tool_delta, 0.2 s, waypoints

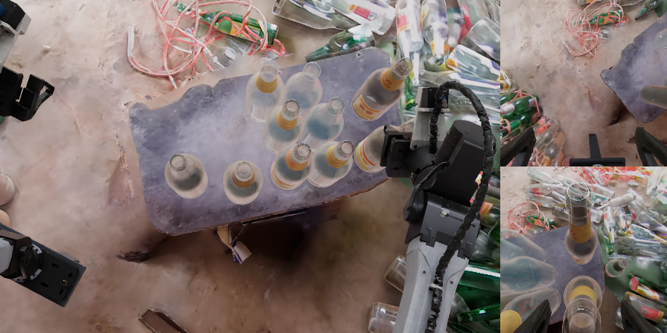R 259 849 232, -1 71 70, 100 3 -1, 67. L -345 765 294, 21 89 40, 89 0 -46, 93. Camera 1078, 0 98 20, 100 0 0

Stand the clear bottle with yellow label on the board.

R493499495501496501501 L500500500
